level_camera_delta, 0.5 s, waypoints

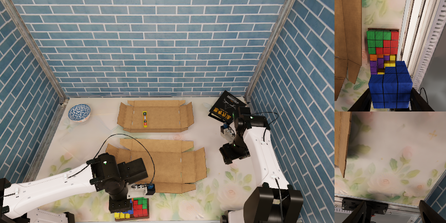R 272 726 358, 6 100 2, 94 -6 32, 73. L -147 738 196, 4 100 -6, 15 -7 -99, 53. Camera 895, 0 77 64, 100 0 0

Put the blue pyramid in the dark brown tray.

R487500493496498507501 L491522506508507504495
